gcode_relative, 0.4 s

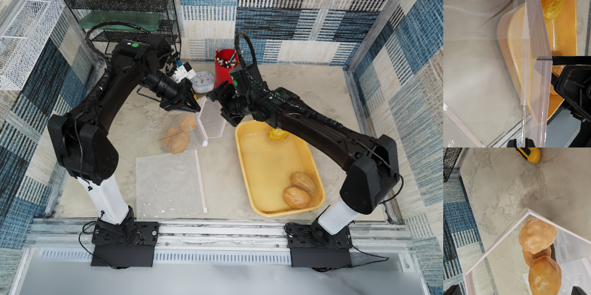R 355 27 221, 48 57 -67, -34 -59 -74, 76. L 328 92 235, -8 -68 -73, -14 -71 69, 4. Camera -108 20 832, 46 -1 -89, 1 -100 2

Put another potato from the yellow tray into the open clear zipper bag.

T1 G91 G1 X0.8 Y-0.6 Z0.2 A-0.2 B0.0 C-0.2 S75.9
T2 G91 G1 X0.0 Y0.0 Z0.0 A0.0 B0.0 C0.0 S0.0
